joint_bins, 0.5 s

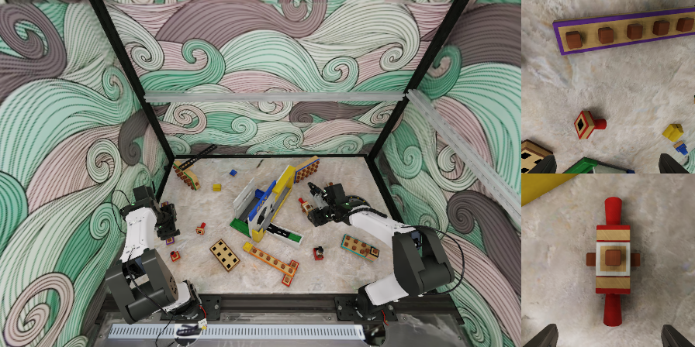R joints 16 89 50 -22 -7 -10, 341 -184 62, 43 25 -87, 48 -88 -1, 76. L joints 27 78 58 -55 13 -83, 266 398 121, 33 -8 -94, 90 34 29, 75. Camera -116 52 876, 65 1 -76, 0 -100 -1

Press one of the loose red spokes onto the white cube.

128 128 128 129 128 128 200 140 125 118 110 104 116 201
